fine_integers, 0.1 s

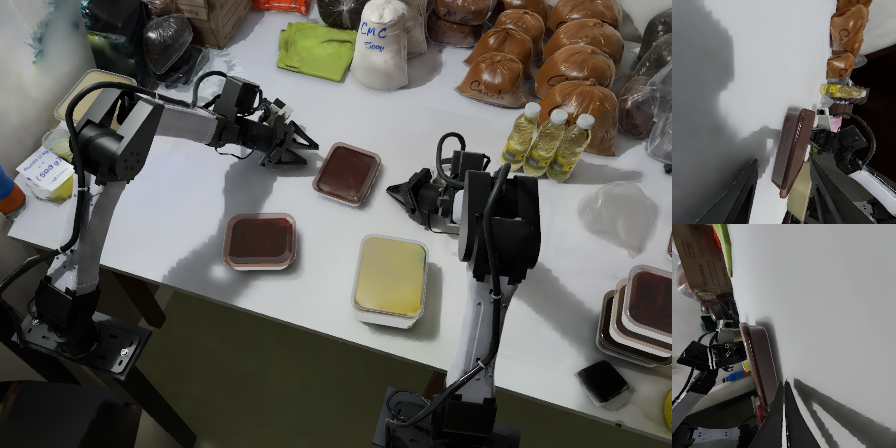R 459 -132 16, 35 80 -49, -21 -44 -87, 0. L 493 62 33, 25 -85 -46, 15 -44 89, 50. Camera -240 -196 959, 52 14 -84, 26 -96 1
45916,-13236,1554,-20455,4400,-2444,0,49254,6166,3319,20325,3103,1633,5017

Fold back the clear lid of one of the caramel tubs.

46240,-12205,1131,-20267,4475,-2296,0,49585,5140,3271,20002,2864,1576,4964
